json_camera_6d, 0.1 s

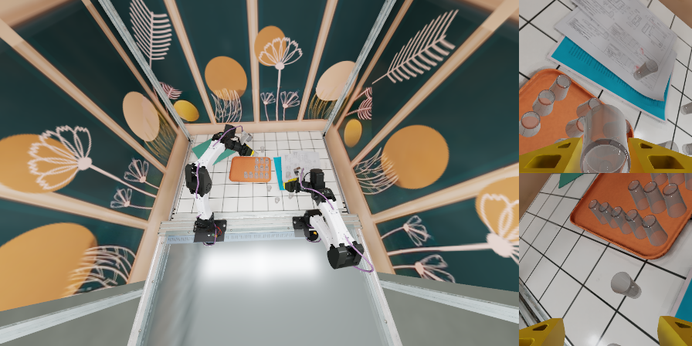R 161 57 842, -74 -14 65, 67 -24 71, 51. L -49 -136 919, 81 19 55, 41 49 -77, 25. Camera 946, -2 -49 -87
{"right": {"position": [0.161, 0.057, 0.842], "rotation": [-0.057, -0.962, -0.267, 0.666, -0.235, 0.708], "gripper": 0.051}, "left": {"position": [-0.049, -0.136, 0.919], "rotation": [0.416, -0.851, -0.321, 0.407, 0.490, -0.771], "gripper": 0.025}}

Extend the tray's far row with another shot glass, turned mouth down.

{"right": {"position": [0.184, 0.081, 0.849], "rotation": [-0.177, -0.954, -0.244, 0.766, -0.289, 0.575], "gripper": 0.052}, "left": {"position": [-0.062, -0.124, 0.947], "rotation": [0.606, -0.745, -0.278, 0.396, 0.586, -0.707], "gripper": 0.011}}
